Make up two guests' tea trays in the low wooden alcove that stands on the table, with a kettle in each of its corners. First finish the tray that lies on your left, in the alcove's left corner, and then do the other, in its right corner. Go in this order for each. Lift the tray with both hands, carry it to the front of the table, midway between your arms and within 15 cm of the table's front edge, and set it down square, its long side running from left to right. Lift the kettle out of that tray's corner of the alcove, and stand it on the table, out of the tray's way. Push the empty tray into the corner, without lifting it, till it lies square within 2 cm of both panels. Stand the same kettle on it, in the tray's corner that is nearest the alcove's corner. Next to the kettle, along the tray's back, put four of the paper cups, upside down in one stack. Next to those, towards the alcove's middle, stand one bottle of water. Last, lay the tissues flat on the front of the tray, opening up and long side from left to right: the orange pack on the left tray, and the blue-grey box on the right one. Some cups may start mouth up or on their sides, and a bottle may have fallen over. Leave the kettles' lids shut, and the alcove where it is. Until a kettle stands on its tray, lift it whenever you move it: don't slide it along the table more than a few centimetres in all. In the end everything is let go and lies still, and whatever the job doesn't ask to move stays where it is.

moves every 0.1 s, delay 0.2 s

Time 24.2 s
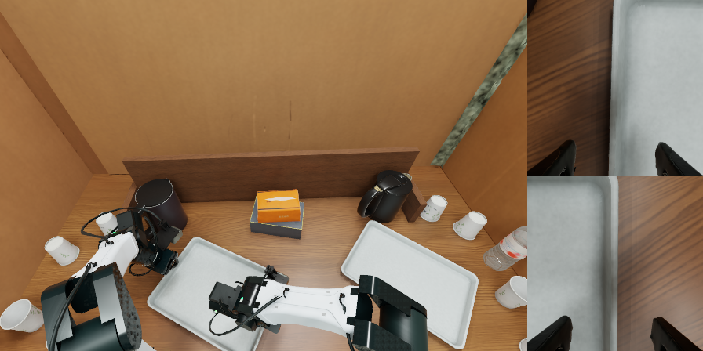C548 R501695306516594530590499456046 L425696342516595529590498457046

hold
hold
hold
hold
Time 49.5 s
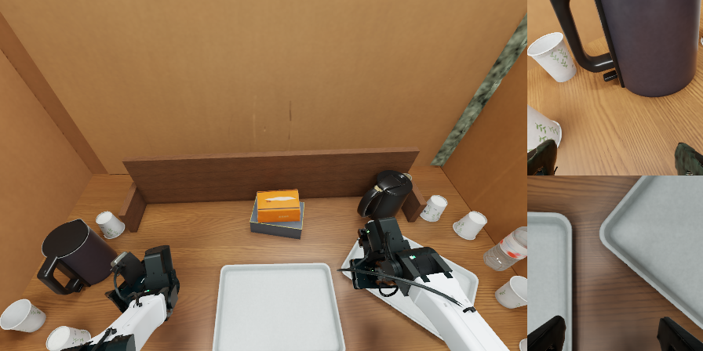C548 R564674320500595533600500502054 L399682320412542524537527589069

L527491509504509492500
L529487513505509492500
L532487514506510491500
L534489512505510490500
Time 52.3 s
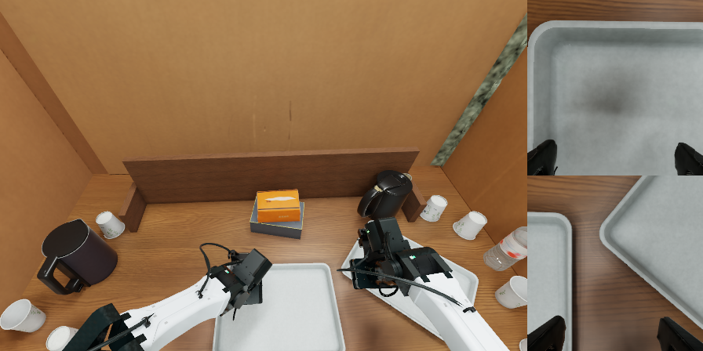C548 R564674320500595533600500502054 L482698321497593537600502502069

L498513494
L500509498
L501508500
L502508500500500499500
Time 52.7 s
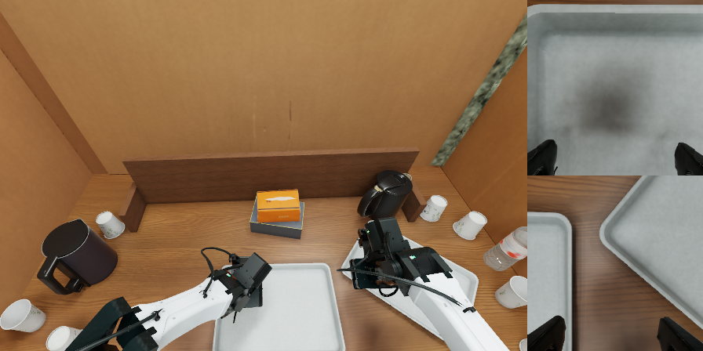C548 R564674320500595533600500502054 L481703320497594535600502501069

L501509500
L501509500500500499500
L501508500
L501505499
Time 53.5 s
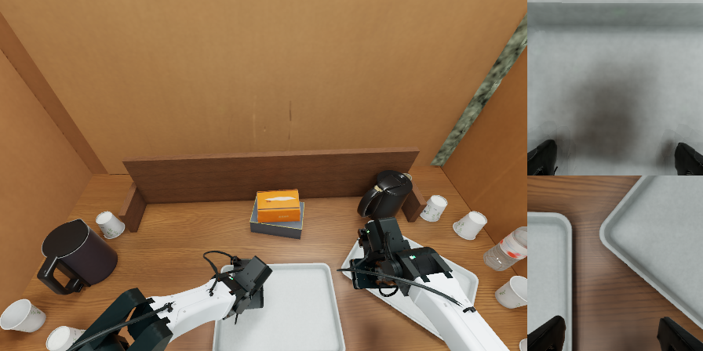C548 R564674320500595533600500502054 L482707321498593536600502501069

L490498500501500498500
L480496502502499497500
L472495503502500498500
L471493508503500498500
L470494508
L467496508
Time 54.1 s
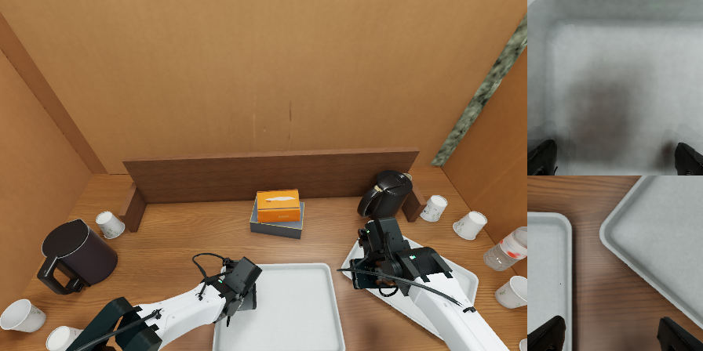C548 R564674320500595533600500502054 L476707320500593536600500502069

L464497508
L464498507501502502500
L464498507501502502500
L464497507501503502500
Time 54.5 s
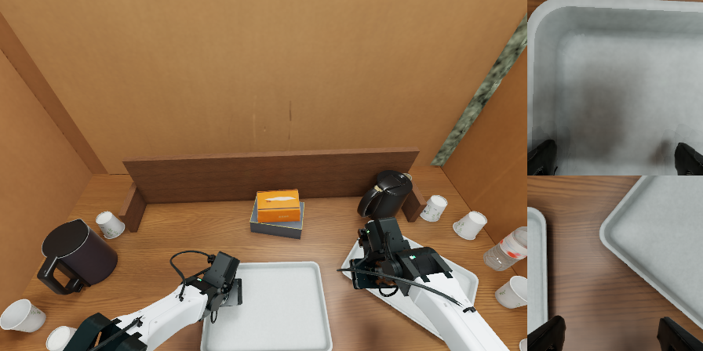C548 R564674320500595533600500502054 L466707323501593537600498504069

L464497507501503502500
L464497507502503502500
L464497508501503502500
L464497510501504502500
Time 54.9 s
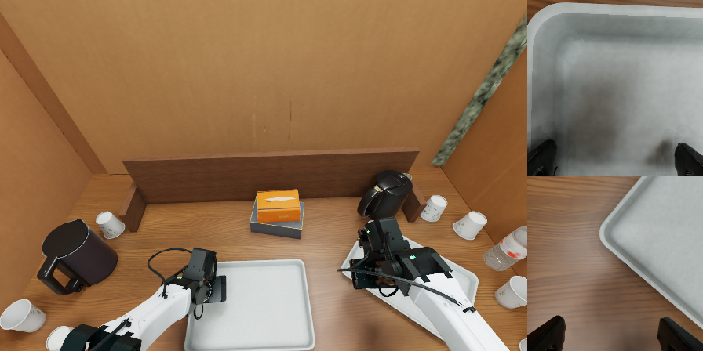C548 R564674320500595533600500502054 L454707325500593537600498505069

L463496513501504502500
L463495518501504502500
L462492519503503502500
L462491518504503502500
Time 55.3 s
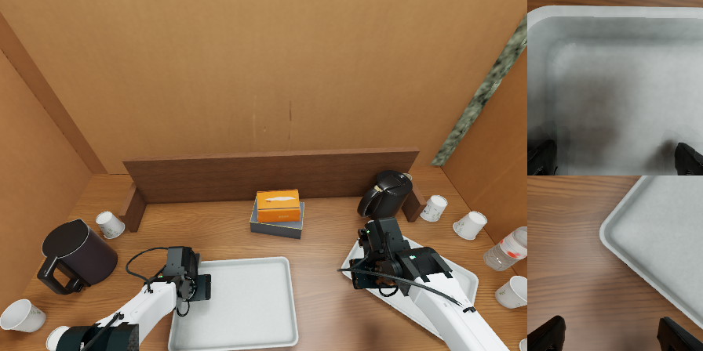C548 R564674320500595533600500502054 L443708327500594535600499505069

L462491515503503502500
L461492515502503502500
L461493513502503501500
L461494511501503501500
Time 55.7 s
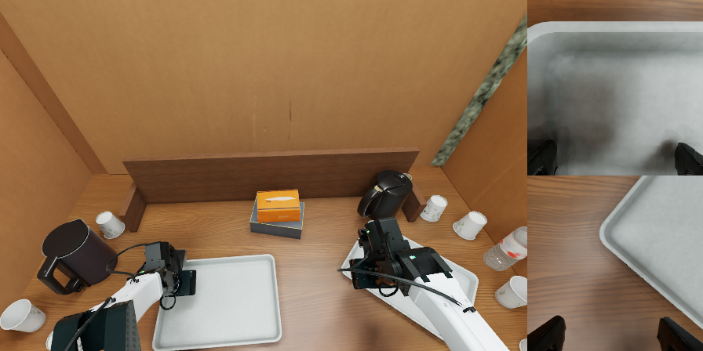C548 R564674320500595533600500502054 L432708330499594535600499505069

L461494510501503501500
L460494511502503501500
L460493511502502501500
L460493510502502501500
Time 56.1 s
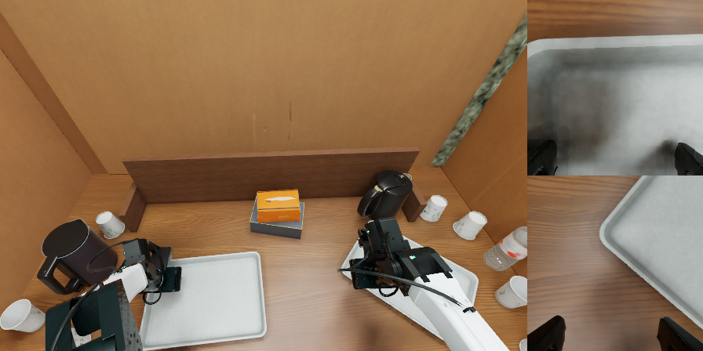C548 R564674320500595533600500502054 L419708333500594535600499504069

L460493511502502501500
L459493510502502502500
L459493510502501502500
L460494509
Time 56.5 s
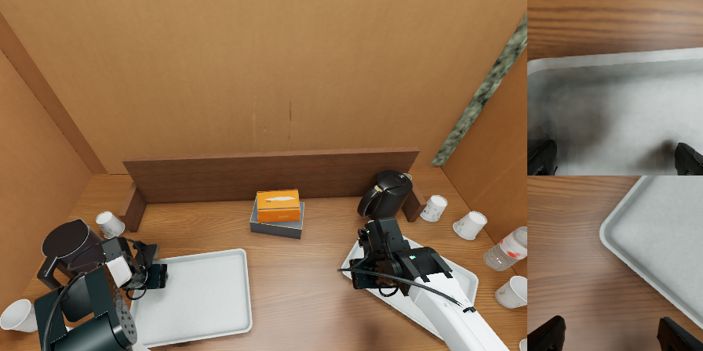C548 R564674320500595533600500502054 L408708335500594535600498504069

L464494508
L469494507
L493490505504501502500
L514487504507501502500
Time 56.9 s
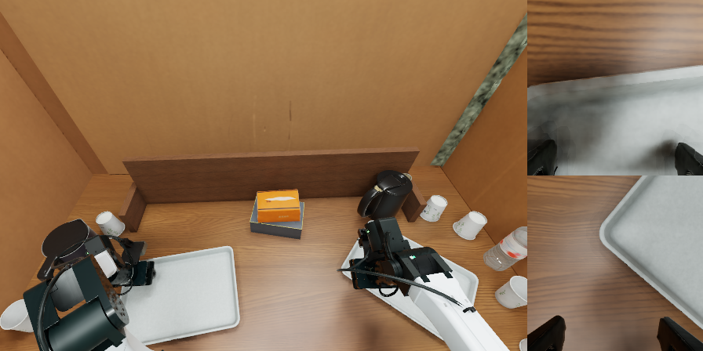C548 R564674320500595533600500502054 L398708338500594535600499503069

L519487503507501502500
L526486504507500501500
L527487507508499501500
L533489507508498500500
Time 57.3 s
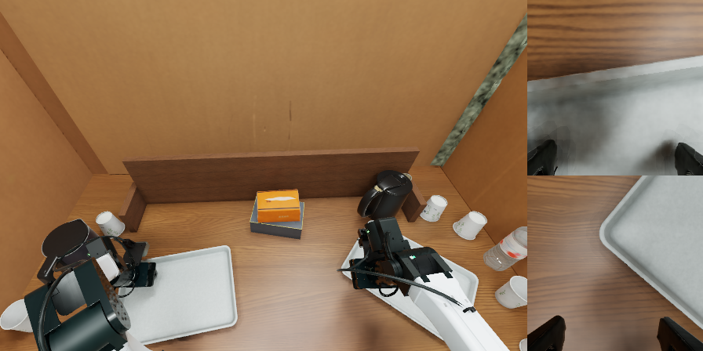C548 R564674320500595533600500502054 L403707338499592539600501501069

L533489508508497499500
L533489510509496499500
L530489511509495499500
L519491507506495500500
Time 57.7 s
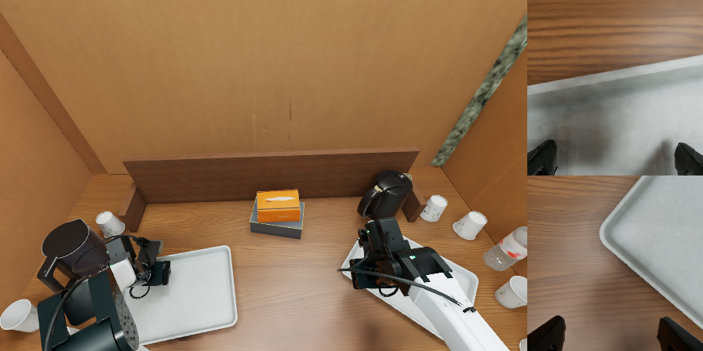C548 R564674320500595533600500502054 L416706340500589546600501498069

L514492508506494500500
L511492510507495500500
L513492510507496500500
L508492507505496500500
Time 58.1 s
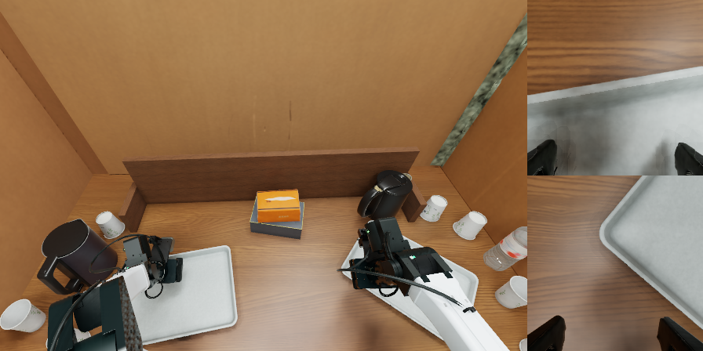C548 R564674320500595533600500502054 L423705343500586551600500499069

L505494508504496500500
L502495509504496500500
L502497509504497500500
L502500506502497500500
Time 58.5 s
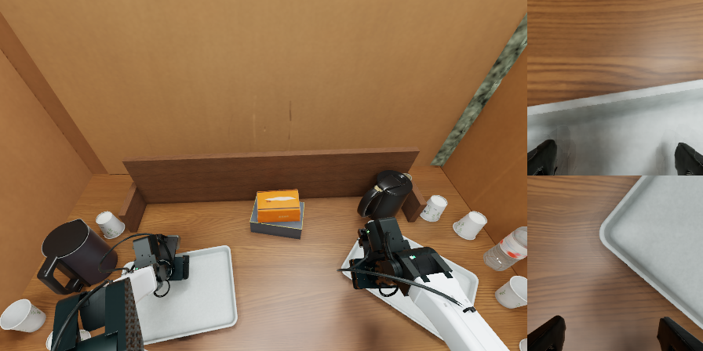C548 R564674320500595533600500502054 L427704346500583556600500500069

L502503505
L502504505501497500500
L501503505
L500502502
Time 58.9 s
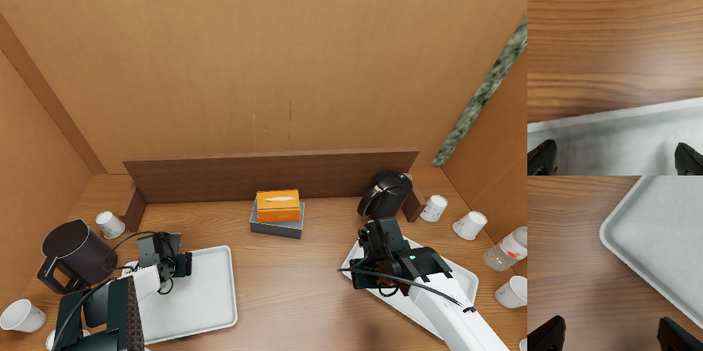C548 R564674320500595533600500502054 L429704348500581558600500500069

L498501500
L497500500
L497500500
L497500500
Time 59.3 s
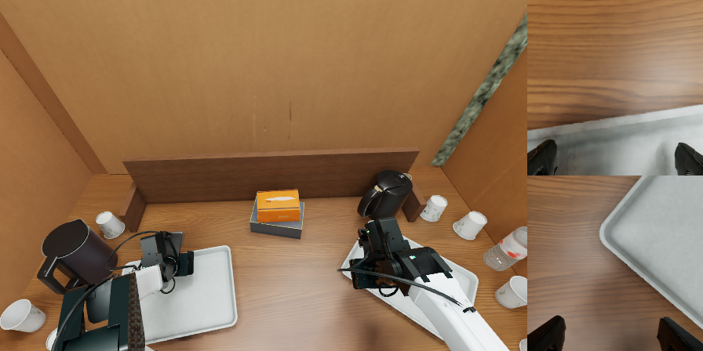C548 R564674320500595533600500502054 L429705349500581559600499501069

L498500500
hold
hold
hold
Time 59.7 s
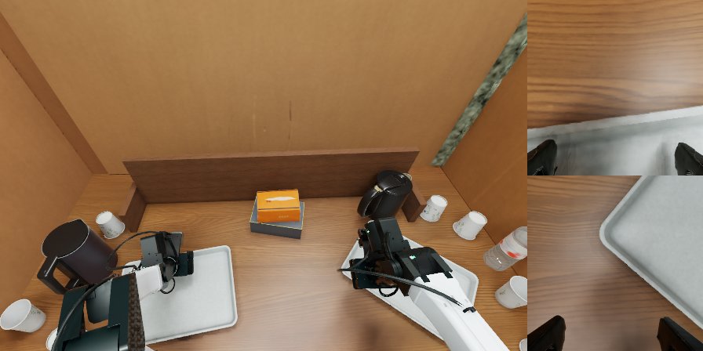C548 R564674320500595533600500502054 L429705349499581559600499502069

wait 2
L501506503
L502513506
L501509518503501500500
L499502529505501500500
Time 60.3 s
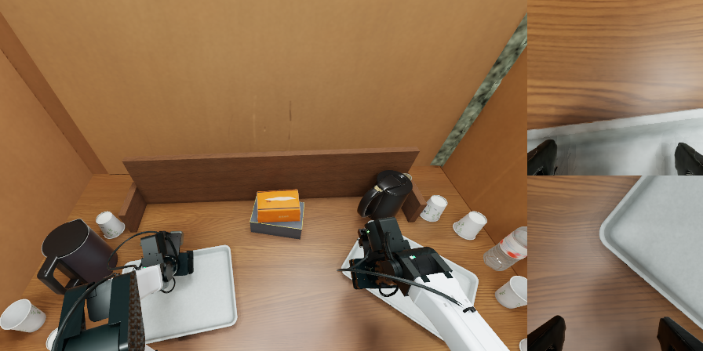C548 R564674320500595533600500502054 L429706350498580560600500503069

L497494533507501500500
L498494537507500500500
L499495540508500500500
L499495545509500500500
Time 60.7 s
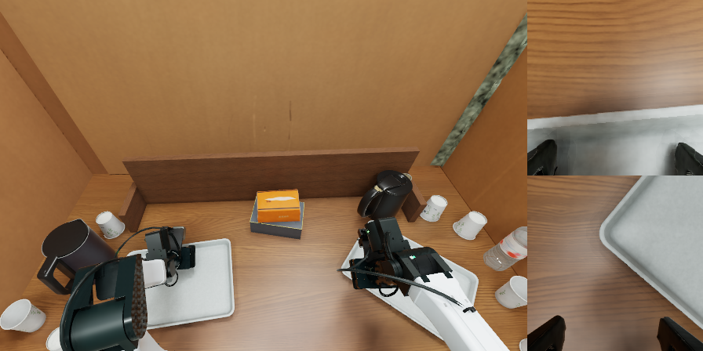C548 R564674320500595533600500502054 L428708358498577563600501503069

L499496545508500499500
L498496544508500499500
L499497544508500500500
L499497544508500500500
